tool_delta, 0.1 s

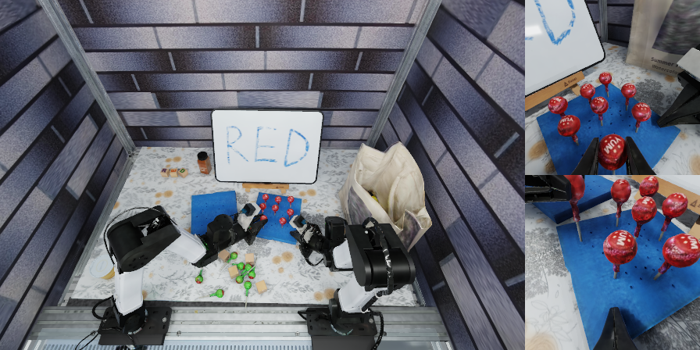R 109 842 417, -67 50 55, 61 -5 79, 0. L -2 780 444, 77 23 60, 61 1 -79, 25. Camera 873, 0 77 64, 100 0 0

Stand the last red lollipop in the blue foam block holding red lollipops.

R483491500503493507500 L518500506501511501475
